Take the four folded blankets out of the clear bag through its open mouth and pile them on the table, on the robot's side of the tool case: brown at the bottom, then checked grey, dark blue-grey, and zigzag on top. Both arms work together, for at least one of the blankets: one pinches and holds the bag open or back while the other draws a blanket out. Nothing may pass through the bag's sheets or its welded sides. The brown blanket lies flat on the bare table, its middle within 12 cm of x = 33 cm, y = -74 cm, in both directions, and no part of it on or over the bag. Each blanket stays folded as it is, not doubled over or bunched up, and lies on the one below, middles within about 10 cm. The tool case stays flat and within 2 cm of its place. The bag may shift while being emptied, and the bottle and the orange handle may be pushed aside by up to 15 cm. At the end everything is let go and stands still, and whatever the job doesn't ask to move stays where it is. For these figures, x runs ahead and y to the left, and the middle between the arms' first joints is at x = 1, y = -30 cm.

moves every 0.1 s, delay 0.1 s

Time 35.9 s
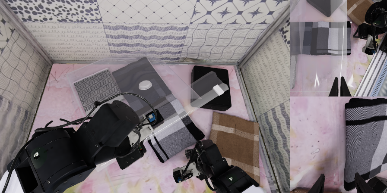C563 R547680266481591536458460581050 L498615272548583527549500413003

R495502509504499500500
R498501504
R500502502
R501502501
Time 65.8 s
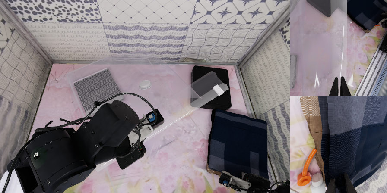C563 R597675247518585550527447581013 L498615272548583527549500413003

R501498504
R501499503
R502499502
R502499501
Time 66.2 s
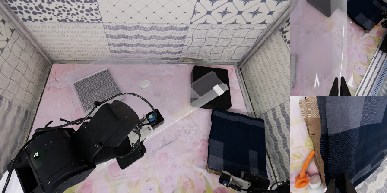C563 R596674248517584551525446580013 L498615272548583527549500413003

hold
hold
hold
R501497500500501500516
R501494500500501500516
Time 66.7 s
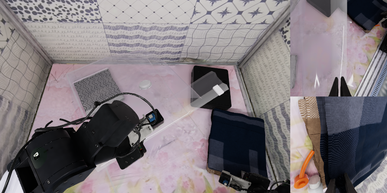C563 R596674248517584551525446580014 L498615272548583527549500413003

R501492500500500500529
R501490500500500499517
R501488500501500499520
R500489499500501500512
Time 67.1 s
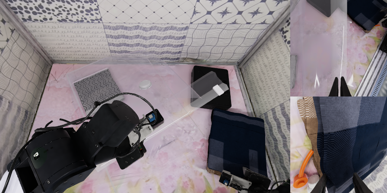C563 R597674248517584552525446580047 L498615272548583527549500413003

R499484499500501500506
R499479499501500500500
R491470502503497499500
R481466505504493500500
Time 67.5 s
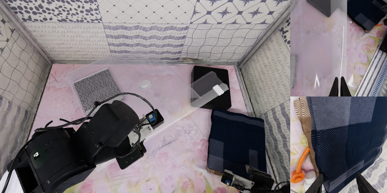C563 R597669249518583553524444579056 L498615272548583527549500413003

R466474511504487500500
R457483514503485501500
R453494515502485501496
R458496516503489500500
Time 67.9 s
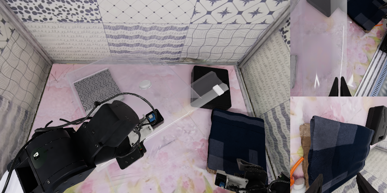C563 R584662255504580560505440580055 L498615272548583527549500413003

R460497520506490499495
R459499523508491500500
R455504524508491501500
R450505525510491501500
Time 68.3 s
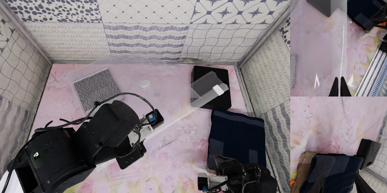C563 R565663260487578561484438576050 L498615272548583527549500413003

R448504524513492503500
R447503523515493504500
R450500524516495506500
R450497524515496507500
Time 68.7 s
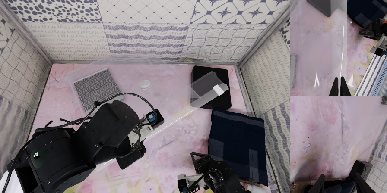C563 R546669263474576560468435568050 L498615272548583527549500413003

R451495526515497509500
R450493527514497510500
R448492530514498510500
R443490533513498510500
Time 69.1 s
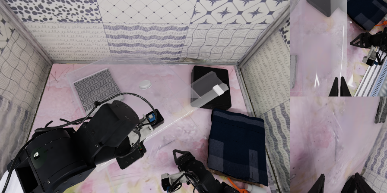C563 R530674267466572561462430561050 L498615272548583527549500413003

R437487538513499510500
R430479546514500512500
R427474552513503513500
R430476553511505511500
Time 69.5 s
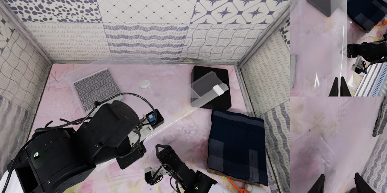C563 R513680275461569561458428556050 L498615272548583527549500413003

R434480553509507509500
R438485551507507507500
R441490548506507505500
R443493547505507504500
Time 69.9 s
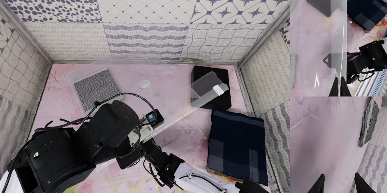C563 R491678290458563565464423552050 L498615272548583527549500413003

R443496545504507503500
R445500544502508502500
R451503542501507500500
R456505540500507499500
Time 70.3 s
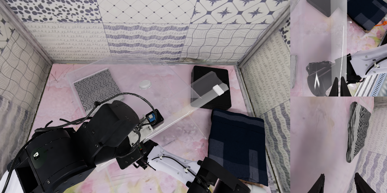C563 R470678306458559569469419550050 L498615272548583527549500413003

R468507537498506497500
R477508534496506496500
R489509528496505495500
R496510524496505495500
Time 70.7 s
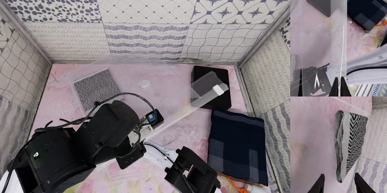C563 R456679317459559569469419551050 L498615272548583527549500413003

R504510516496505495500
R507508511497504496500
R507505506498504498500
R505502506499503499500
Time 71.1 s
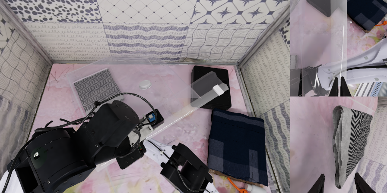C563 R455681321462563568467422554050 L498615272548583527549500413003

R504500506500503500500
R503499506500503500500
R502499505501503501500
R502499504
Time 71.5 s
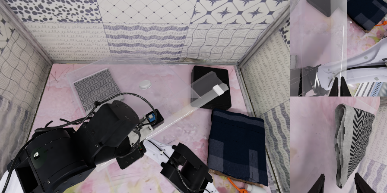C563 R455682321463564567467423555050 L498615272548583527549500413003

R502500503
R502500503
R501500503
R500500502
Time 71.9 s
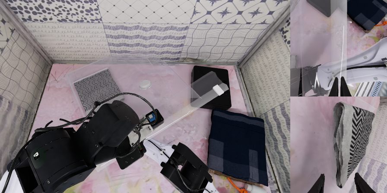C563 R456682321464564568468423555050 L498615272548583527549500413003

hold
R499498501
R499498500
hold
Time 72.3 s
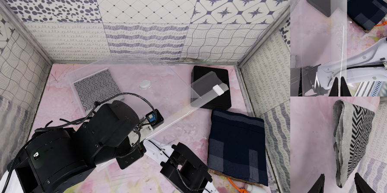C563 R456682322464563568469423555050 L498615272548583527549500413003

hold
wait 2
R498501503499500499500
R496502507
R492503512498500498500
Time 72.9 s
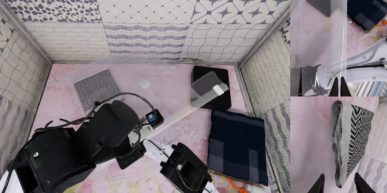C563 R455681322464563569469422555050 L498615272548583527549500413003

R493506514496500497500
R494508514496499496500
R496509512495499496500
R496507511496499496500
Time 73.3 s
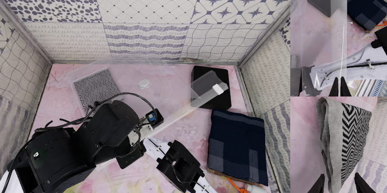C563 R452682328464563569470422555050 L498615273548583528549500413003

R495505510496498497500
R495504508497498497500
R497504506497498497500
R498503504497498497500
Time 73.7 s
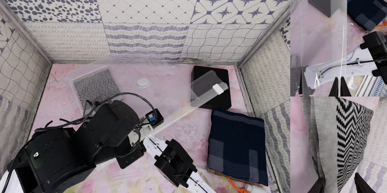C563 R449683332465564569470423556050 L498615273548583528549501413003

R499503503497497498500
R501506500498497498491
R503511497498498498491
R504514496499498498483
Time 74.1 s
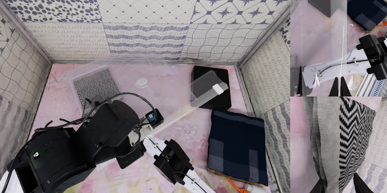C563 R449684334466565568469424557043 L498615273548583528549501413003

R504514495499498499487
R502507496500498500486
R504507494498498498492
R505506493497498497474
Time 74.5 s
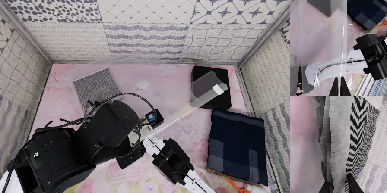C563 R449687334465563569470423556026 L498615272548584527549500413003

R505505493497498496476
R505505493497498496484
R505504493497498496486
R505504493497498496487
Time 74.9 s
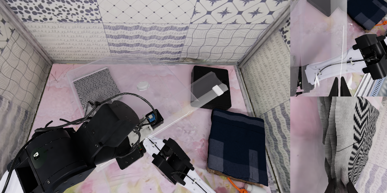C563 R448688334465563569471422556015 L498615272548584527549500413003

R506504493497498496487
R507500491497498496490
R507497489497498497490
R506495490497498497490
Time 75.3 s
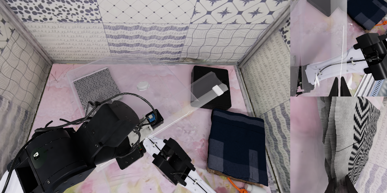C563 R450688333465564569469423556015 L498615272548584527549500413003

R504492492
R502493495
R501493496
R500492498
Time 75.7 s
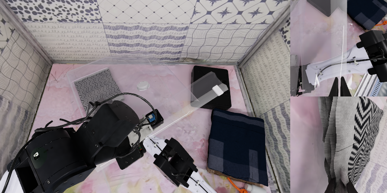C563 R451688331466566567467425557015 L498615272548584527549500413003

R500492498
R500492498
R499493499
R498493500
